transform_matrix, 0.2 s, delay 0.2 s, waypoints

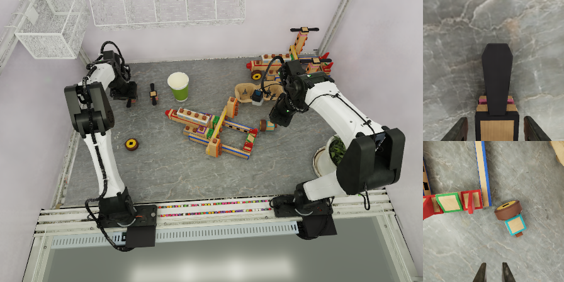R 281 -227 147, 20 17 -96, 85 -51 9, 15. L 518 350 23, 25 -3 -97, -5 -100 2, 51. Camera -163 7 844, 47 -1 -88, -6 -100 -2
right matrix: 0.478 0.854 0.204 0.281 0.843 -0.511 0.165 -0.227 0.245 0.093 -0.965 0.147; gripper: 0.015
left matrix: 0.967 -0.048 0.251 0.518 -0.041 -0.999 -0.032 0.350 0.252 0.020 -0.968 0.023; gripper: 0.051

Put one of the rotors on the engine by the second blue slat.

right matrix: 0.482 0.852 0.205 0.280 0.842 -0.515 0.162 -0.227 0.244 0.095 -0.965 0.148; gripper: 0.014
left matrix: 0.963 -0.048 0.267 0.524 -0.043 -0.999 -0.027 0.345 0.268 0.014 -0.963 0.025; gripper: 0.052
